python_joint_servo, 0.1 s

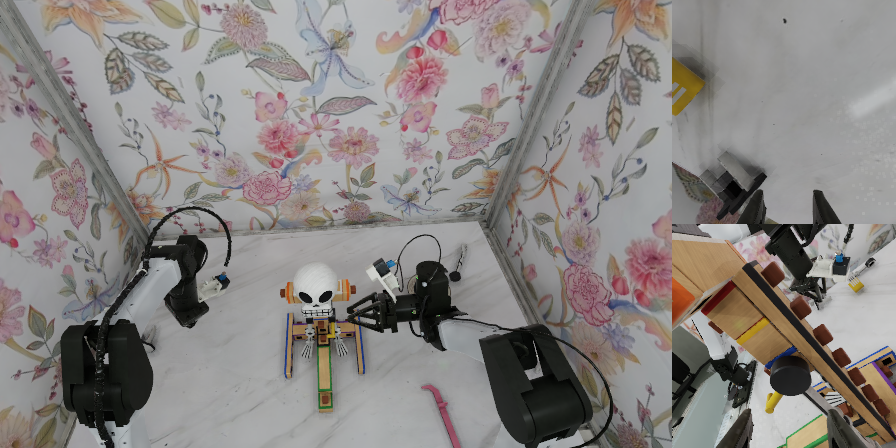R joints 11 101 48 34 -79 22, 330 -72 178, -1 100 -7, 77 -3 -64, 46. L joints -2 119 100 -71 -14 44, 397 331 86, 1 25 -97, -72 -67 -18, 31. Camera -60 -28 866, 70 -3 -72, -6 -100 -2
right.servo_j([0.192, 1.766, 0.846, 0.596, -1.382, 0.377])
right.gripper.move(0.046)
left.servo_j([-0.038, 2.074, 1.738, -1.242, -0.251, 0.769])
left.gripper.move(0.031)

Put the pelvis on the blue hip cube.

right.servo_j([0.189, 1.761, 0.843, 0.610, -1.378, 0.379])
left.servo_j([-0.020, 2.134, 1.772, -1.344, -0.493, 0.942])
